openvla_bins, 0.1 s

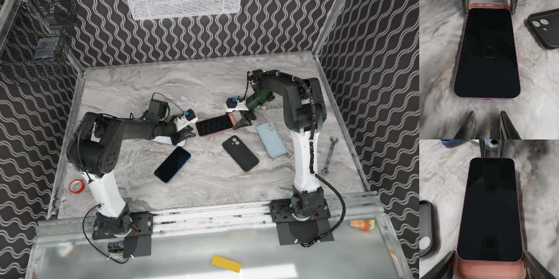R 91 -81 975, -69 54 48, -34 -83 45, 75. L -72 -29 953, 74 8 67, 33 82 -47, 26. Camera 848, -2 -46 -89

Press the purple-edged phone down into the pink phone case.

128 128 128 128 128 128 95 128 128 128 128 128 128 71
